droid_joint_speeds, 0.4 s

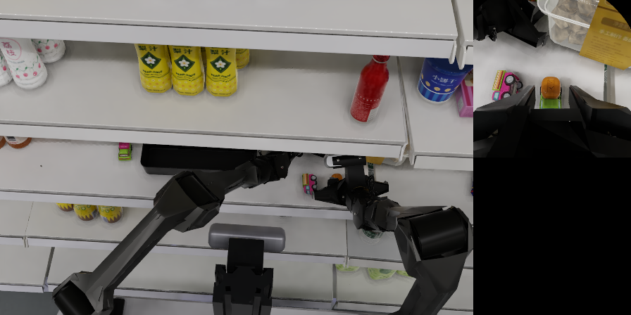R joints 18 99 -29 15 -18 -9, 343 -205 61, 66 13 -74, 19 -98 0, 37. L joints -44 157 -112 -46 -21 41, 524 -135 16, 81 -43 -40, 50 86 8, 34. Camera -255 -9 1248, 48 3 -88, 7 -100 0

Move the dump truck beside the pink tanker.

[0.00, 0.00, 0.00, 0.00, 0.00, 0.00, 0.58, -0.04, -0.27, 0.47, 0.19, -0.13, -0.24, 0.66]
